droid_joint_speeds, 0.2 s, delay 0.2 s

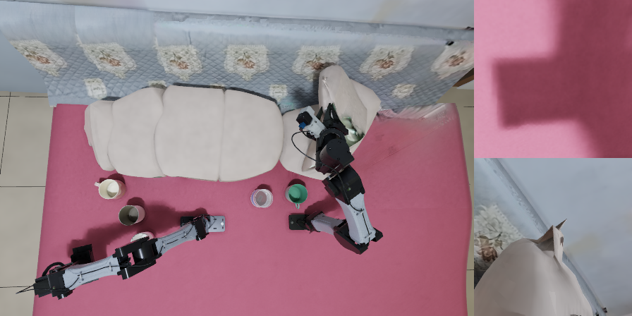R joints 33 86 115 -42 42 -54, 378 -137 499, 98 -15 -16, 6 -49 87, 25. L joints 108 130 118 -75 6 5, -122 688 86, 8 8 -99, 97 22 10, 92. Camera 117 200 1220, 15 -9 -98, -1 -100 9

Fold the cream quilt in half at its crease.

[0.22, 0.21, 0.19, 0.05, 0.20, -0.22, 1.00, 0.00, 0.00, 0.00, 0.00, 0.00, 0.00, 0.00]
